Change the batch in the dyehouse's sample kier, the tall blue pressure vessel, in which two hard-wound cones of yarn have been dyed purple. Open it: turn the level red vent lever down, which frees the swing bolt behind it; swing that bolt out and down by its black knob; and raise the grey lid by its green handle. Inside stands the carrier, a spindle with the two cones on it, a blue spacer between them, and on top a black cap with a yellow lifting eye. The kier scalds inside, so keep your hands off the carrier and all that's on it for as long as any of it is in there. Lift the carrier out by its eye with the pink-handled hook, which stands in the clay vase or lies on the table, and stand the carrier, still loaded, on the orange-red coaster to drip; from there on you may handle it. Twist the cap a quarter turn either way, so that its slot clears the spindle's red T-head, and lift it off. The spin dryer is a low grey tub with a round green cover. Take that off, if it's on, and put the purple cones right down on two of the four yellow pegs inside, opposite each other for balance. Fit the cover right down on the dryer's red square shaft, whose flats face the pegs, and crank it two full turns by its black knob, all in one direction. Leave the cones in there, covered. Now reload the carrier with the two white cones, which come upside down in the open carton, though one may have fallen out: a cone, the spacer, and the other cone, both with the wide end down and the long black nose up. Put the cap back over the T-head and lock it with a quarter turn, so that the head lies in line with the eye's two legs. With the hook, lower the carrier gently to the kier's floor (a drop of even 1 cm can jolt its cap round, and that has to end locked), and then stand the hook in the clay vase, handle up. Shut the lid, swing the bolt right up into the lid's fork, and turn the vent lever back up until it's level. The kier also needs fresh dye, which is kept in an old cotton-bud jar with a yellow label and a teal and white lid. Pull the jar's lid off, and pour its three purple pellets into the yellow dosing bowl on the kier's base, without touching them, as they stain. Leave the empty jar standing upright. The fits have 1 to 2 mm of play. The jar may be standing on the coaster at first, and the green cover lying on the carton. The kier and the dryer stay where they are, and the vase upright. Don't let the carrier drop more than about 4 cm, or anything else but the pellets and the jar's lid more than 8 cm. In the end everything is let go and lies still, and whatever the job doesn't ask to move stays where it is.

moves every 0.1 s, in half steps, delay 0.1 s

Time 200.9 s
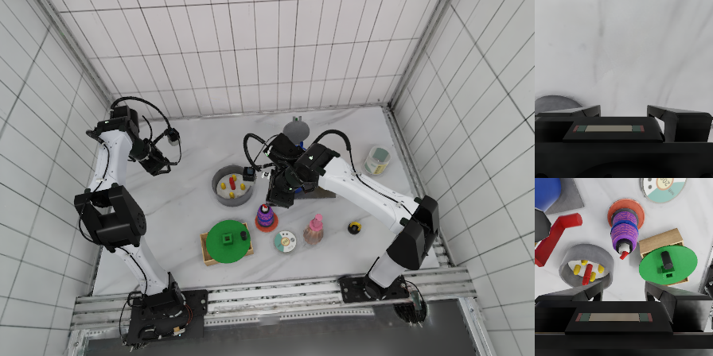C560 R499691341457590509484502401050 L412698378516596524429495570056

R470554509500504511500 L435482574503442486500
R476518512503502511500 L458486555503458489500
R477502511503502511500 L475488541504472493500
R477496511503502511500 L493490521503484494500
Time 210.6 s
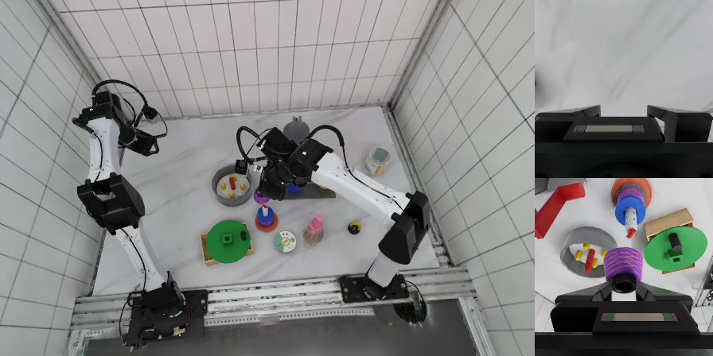C560 R492686347452587510484503401029 L400695392514594532410498544056

R444570597490480493500
R445582593490478496500
R444590591492478497500
R447594574494482500500
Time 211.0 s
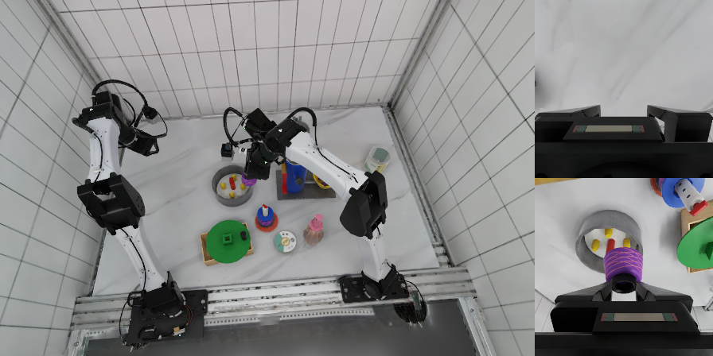C560 R481693365452588507491503400029 L400695392514594532410498544056

R450596560497486503500
R477586522493492498500
R493570504493494498500
R500546497494496500500
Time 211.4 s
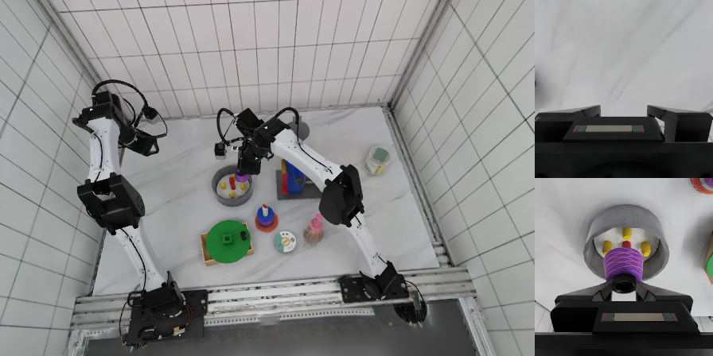C560 R475704373453588504497502400029 L400695392514594532410498544056

R503534497494498500500
R499516501
R499510501
R500510500
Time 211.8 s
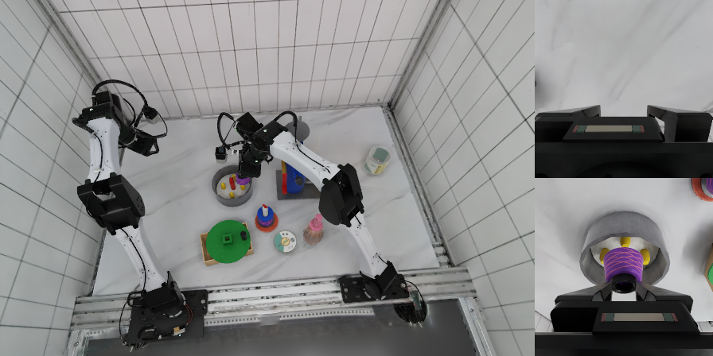C560 R475708373454589502497501400029 L400695392514594532410498544056

R501512499
R501508499
hold
hold
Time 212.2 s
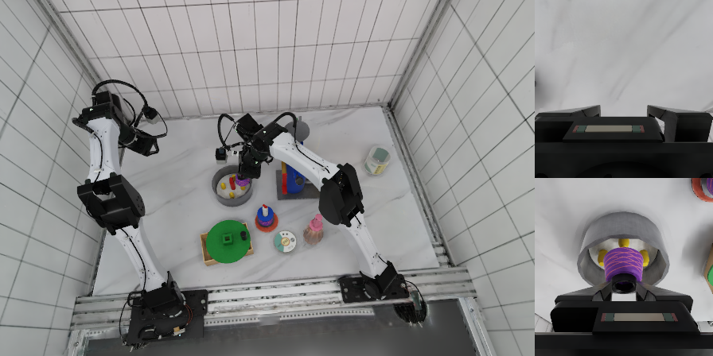C560 R475709372454589501498500400029 L400695392514594532410498544056

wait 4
R499500501
R497504503501500501500
R497510503
R497516503
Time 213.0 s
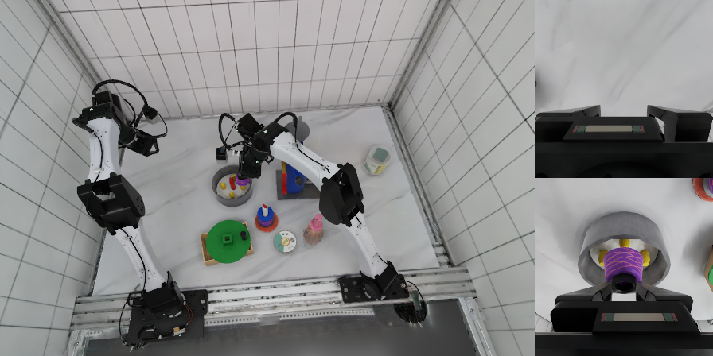C560 R475710372453588501498500400029 L400695392514594532410498544056

R497514503
R496508504
R496506504
R497508503
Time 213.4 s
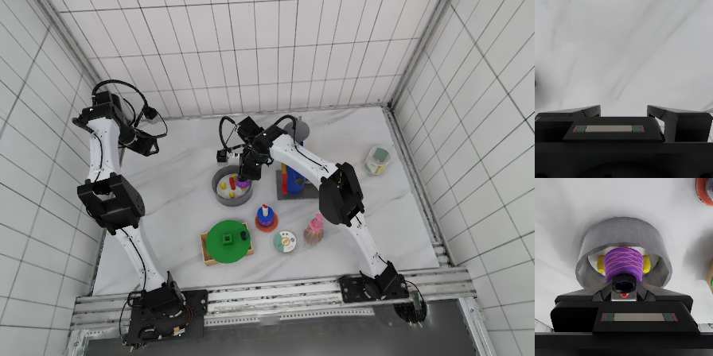C560 R475713372453588500498499400029 L400695392514594532410498544056

R497512503
R500508503
R499508504
R499508504
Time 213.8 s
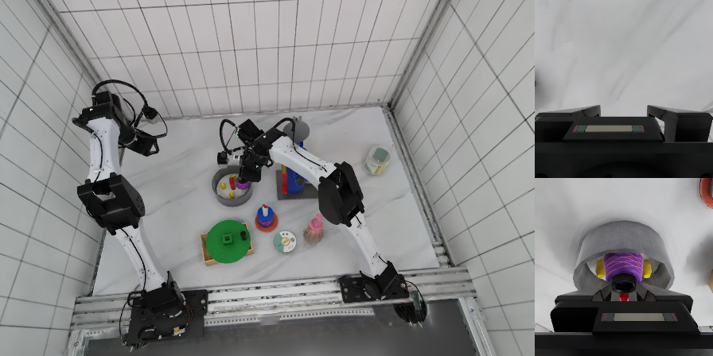C560 R475716372453588500498499400029 L400695392514594532410498544056

R499508504
R499506504
R499506504
R500508503
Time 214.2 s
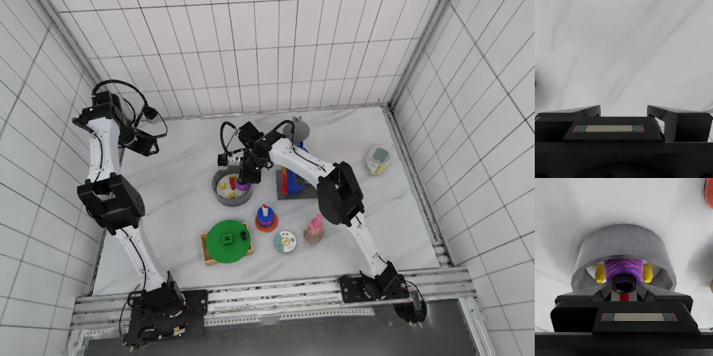C560 R475718372453588500498499400029 L400695392514594532410498544056

R501512501
R501514501
R501510501
R501510501
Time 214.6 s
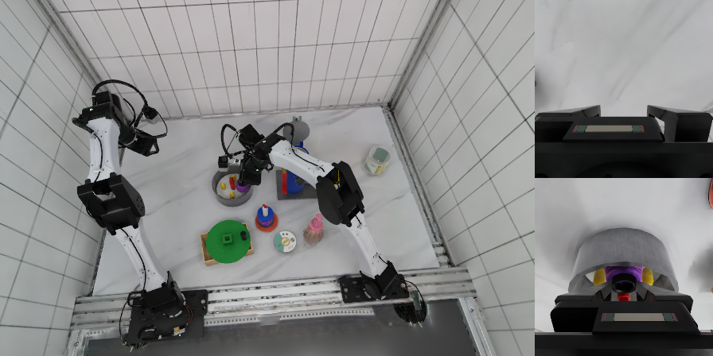C560 R474721372452588500498499400029 L400695392514594532410498544056

R501512501501500499500
R503512500
R503506500
R501506501
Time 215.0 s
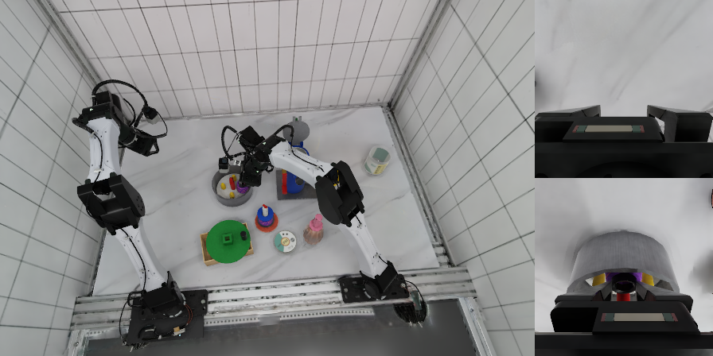C560 R474723372452588500498499400029 L400695392514594532410498544056

R501502501
hold
R501502501500500497514
R501502501500500497513
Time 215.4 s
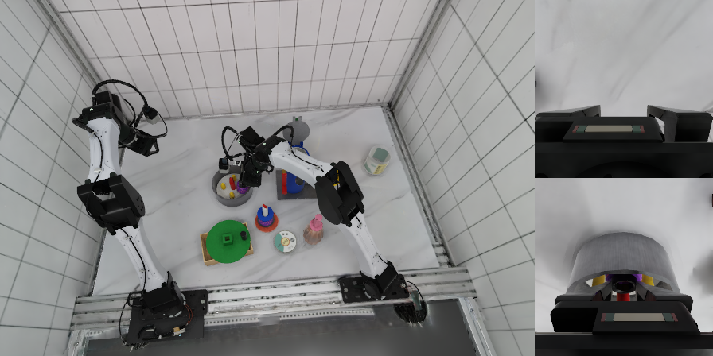C560 R474723372452588500499499400030 L400695392514594532410498544056

R501502501500500497509
hold
hold
hold
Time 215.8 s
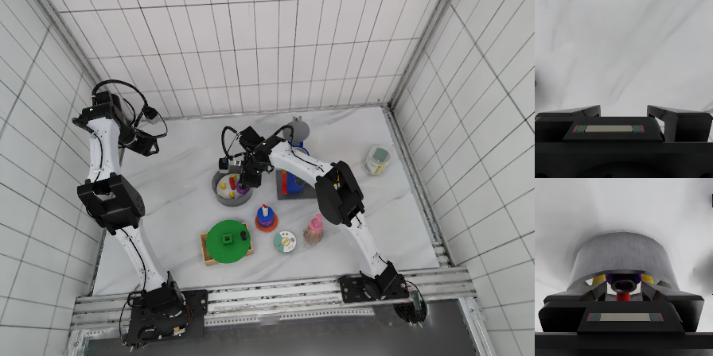C560 R474723372452588500499499400041 L400695392514594532410498544056

R507488496499502496500
R511476489496502493500
R514452489496504493500
R516430490497506491500
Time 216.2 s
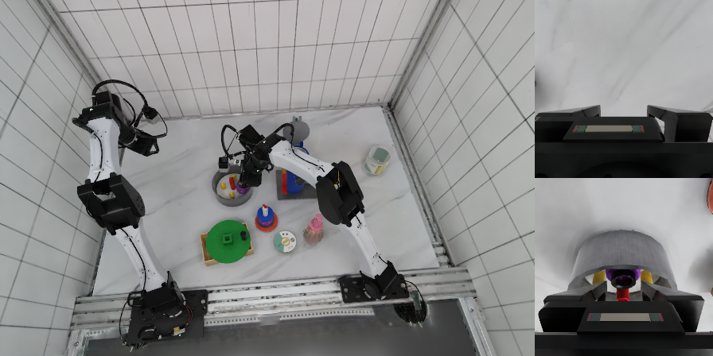C560 R475720372453588500499499400041 L400695392514594532410498544056

R522420465497516486500
R526418435497528480500
R541418404496540476500
R544414385497546477500
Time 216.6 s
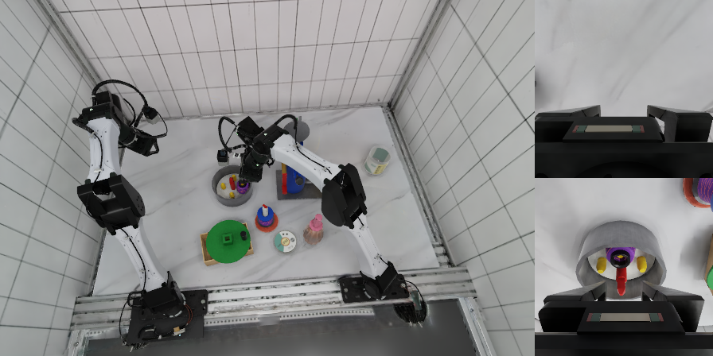C560 R477711371457590503493500400041 L400695392514594532410498544056

R565426384496552479533
R582442392496554479533
R596474409493552482517
R599498421492546486500
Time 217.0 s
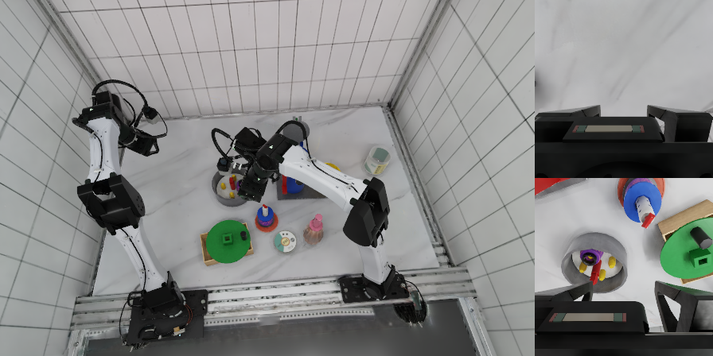C560 R486694349467594511473502404073 L400695392514594532410498544056

R564528454494534491500
R527544485497522497500
R499544501500514500500
R494540503501508499500
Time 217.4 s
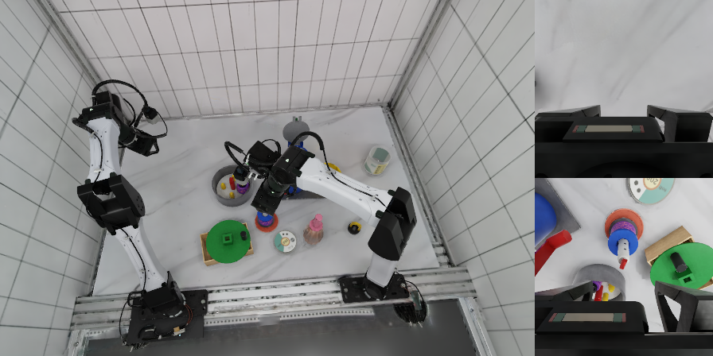C560 R497696341474596511460500408073 L400695392514594532410498544056

R494526503501506499500
R494518503
R494516500
R494516500
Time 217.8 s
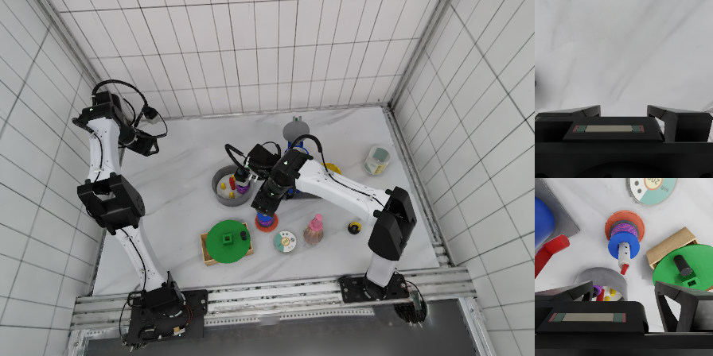C560 R497698342474596512459500409073 L400695392514594532410498544056

R494516500
R496516499
R496516499
R497512500
R499508501
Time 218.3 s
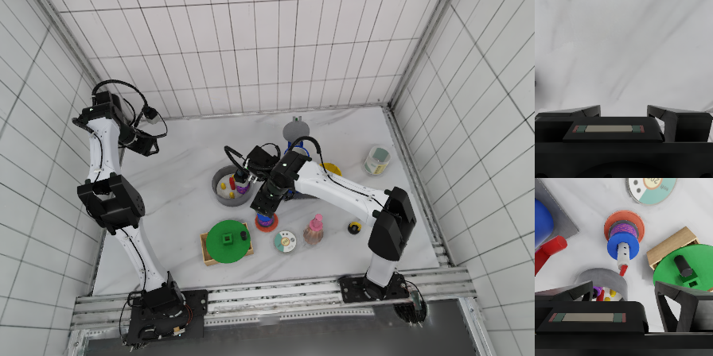C560 R497699341474596513458501409073 L400695392514594532410498544056

R499506501
R500506500
R500506500
hold
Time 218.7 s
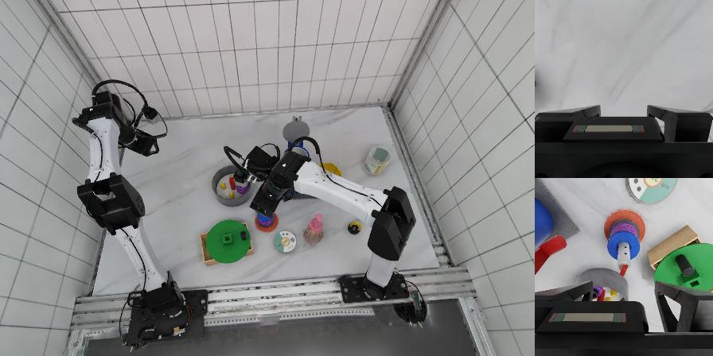C560 R496700342474596513457501410073 L400695392514594532410498544056

hold
hold
hold
R497504503500500503500
R491508506503500506500
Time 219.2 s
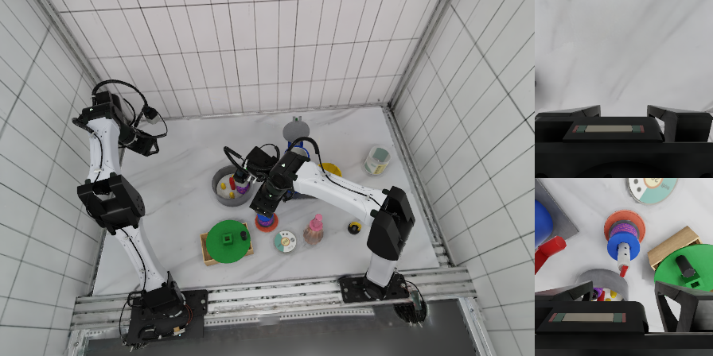C560 R496700342475596513457501410073 L400695392514594532410498544056

R489524508504500507500
R486536511506500509500
R487550510504500507500
R486550511504500507500
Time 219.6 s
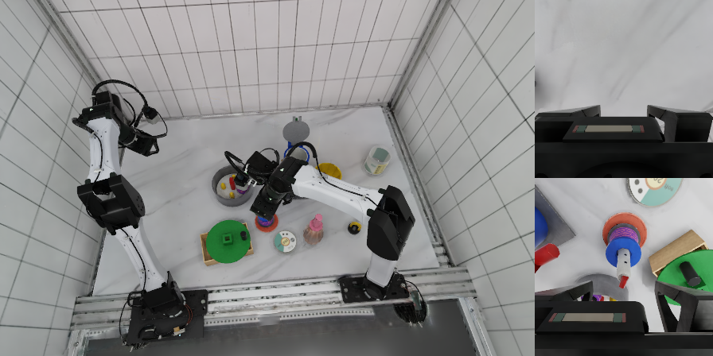C560 R496705342475596513457501410073 L400695392514594532410498544056

R483546511503500506500
R483530511503500506500
R489526508
R493522504
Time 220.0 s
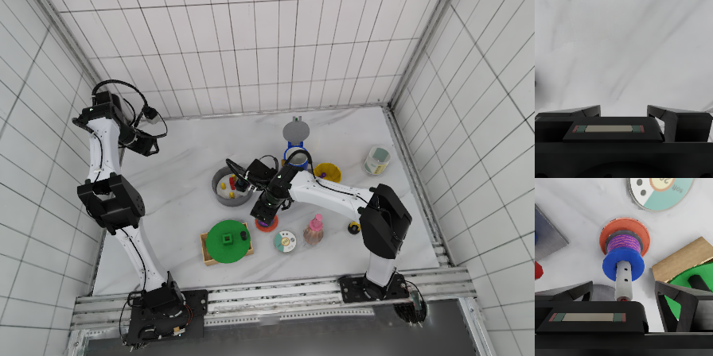C560 R495715342474596513457501410073 L400695392514594532410498544056

R497522503
R496516504
R494512506
R494508506500500503500
